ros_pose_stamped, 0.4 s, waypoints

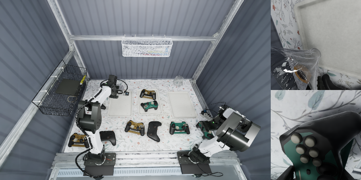R 175 -454 45, -2 10 -99, 15 -98 -10, 64. L 465 227 127, 50 -8 -86, -85 15 -50, 6. Camera -118 78 867, 64 -1 -77, -2 -100 0
right_pose: {position: {x: 0.1754, y: -0.4540, z: 0.0452}, orientation: {x: -0.996, y: -0.077, z: 0.007, w: 0.051}}
right_gripper: {position: 0.0641}
left_pose: {position: {x: 0.4648, y: 0.2268, z: 0.1267}, orientation: {x: -0.621, y: 0.739, z: -0.197, w: 0.171}}
left_gripper: {position: 0.0061}

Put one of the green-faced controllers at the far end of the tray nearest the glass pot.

right_pose: {position: {x: 0.2101, y: -0.4445, z: 0.1003}, orientation: {x: -0.999, y: 0.011, z: -0.001, w: 0.045}}
right_gripper: {position: 0.0236}
left_pose: {position: {x: 0.5132, y: 0.2835, z: 0.1334}, orientation: {x: -0.657, y: 0.704, z: -0.196, w: 0.184}}
left_gripper: {position: 0.0000}
